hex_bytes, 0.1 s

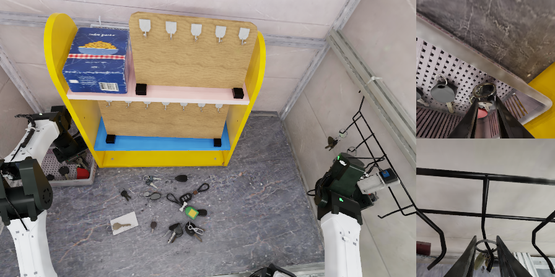R 554 555 250, 96 27 10, 11 -3 -99, 32. L -389 827 441, 7 100 3, 77 -8 63, 27. Camera 861, 11 81 58, 99 -14 0

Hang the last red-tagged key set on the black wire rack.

8148037FD7FF80780AC42800800800800800800CB3
